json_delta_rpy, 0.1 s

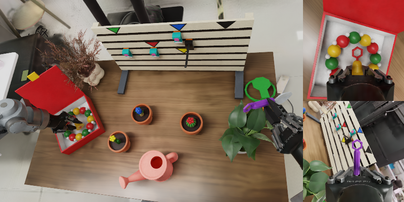R 384 -305 295, 87 41 -25, 41 -35 84, 16. L 383 385 37, 19 -17 -97, 72 -65 26, 27. Camera 162 -186 857, 36 28 -89, 11 -96 -26

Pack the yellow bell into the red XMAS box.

{"right": {"grip": 0.00}, "left": {"position": {"x": -0.4, "y": 0.1, "z": -1.2}, "grip": 0.00}}
